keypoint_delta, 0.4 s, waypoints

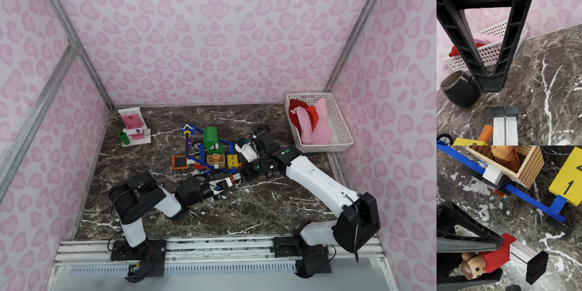R 92 813 420, -49 85 20, 77 32 56, 1. L 49 856 411, 87 10 48, 40 42 -82, 35. Camera 986, 0 83 55, 100 0 0

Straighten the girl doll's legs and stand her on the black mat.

R500500499497499498504501503 L496497500487479531514508473
